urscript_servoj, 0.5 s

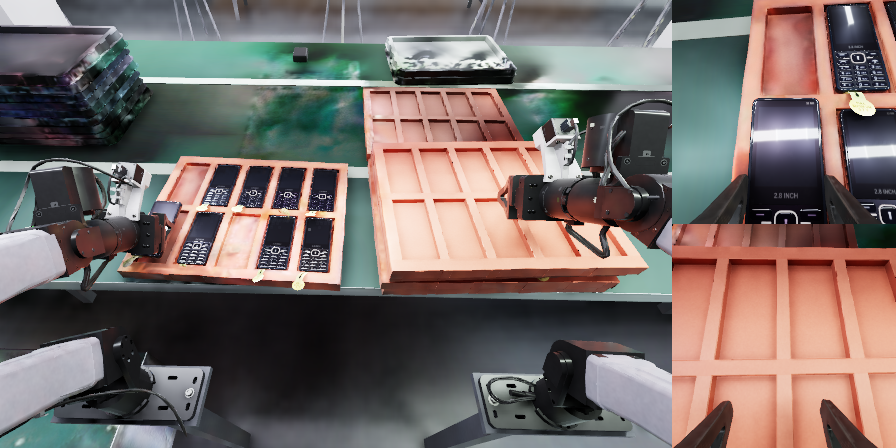R joints -2 54 36 -26 -2 -3, 292 -307 140, 71 3 -70, 4 -100 0, 66. L joints 15 58 19 -6 11 14, 274 359 59, 71 1 -71, -4 -100 -5, 54. Camera -98 8 544, 62 1 -78, 2 -100 0
servoj([-0.0304, 0.9418, 0.6351, -0.4552, -0.0340, -0.0492]) # right
rq_move(72) # right
servoj([0.2653, 1.0192, 0.3356, -0.1042, 0.1890, 0.2487]) # left
rq_move(104) # left

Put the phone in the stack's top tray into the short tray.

rq_move(69) # right
servoj([0.2682, 1.0733, 0.3415, -0.1022, 0.1972, 0.2489]) # left
rq_move(217) # left
